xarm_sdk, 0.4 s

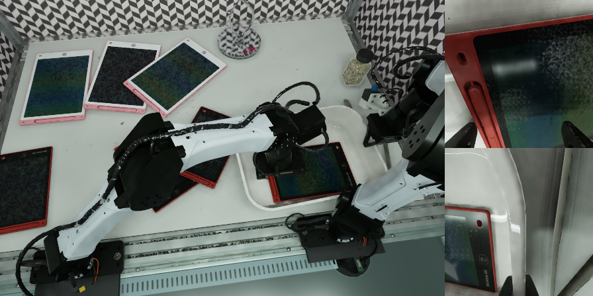R 191 -427 61, -1 17 -98, 7 -98 -18, 8. L 150 -192 23, -4 -20 -98, -7 -98 21, 70. Camera -109 -5 704, 46 -6 -89, -13 -99 0
right.set_servo_cartesian([191.4, -427.3, 61.5, -169.9, 0.1, 3.8])
right.set_gripper_position(77)
left.set_servo_cartesian([150.0, -191.7, 23.0, 168.0, 1.7, -4.5])
left.set_gripper_position(649)

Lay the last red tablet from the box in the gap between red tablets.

right.set_servo_cartesian([182.4, -412.0, 52.3, -165.5, 3.1, -1.5])
right.set_gripper_position(0)
left.set_servo_cartesian([150.9, -226.4, 12.1, 164.7, 0.9, -12.4])
left.set_gripper_position(819)
